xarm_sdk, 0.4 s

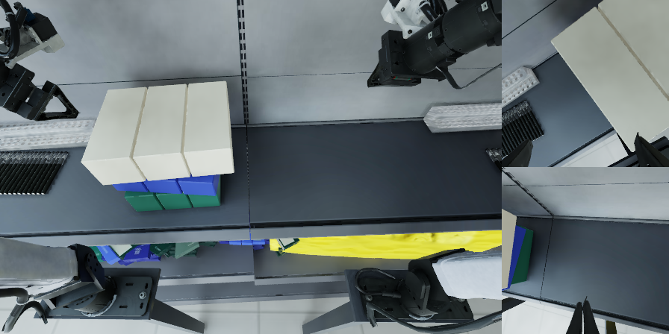R 301 -210 308, 51 24 -82, 17 -97 -18, 0. L 270 365 287, 43 -18 -89, -50 -87 -6, 92. Camera -83 2 571, 59 1 -80, 1 -100 -1
right.set_servo_cartesian([300.6, -210.0, 308.2, -167.8, -32.6, 3.3])
right.set_gripper_position(0)
left.set_servo_cartesian([270.4, 365.5, 286.9, -175.9, -27.4, -31.7])
left.set_gripper_position(850)

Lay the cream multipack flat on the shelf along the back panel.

right.set_servo_cartesian([303.9, -148.2, 312.5, -156.4, -38.7, 0.3])
left.set_servo_cartesian([276.8, 364.4, 278.7, -169.8, -29.5, -49.1])
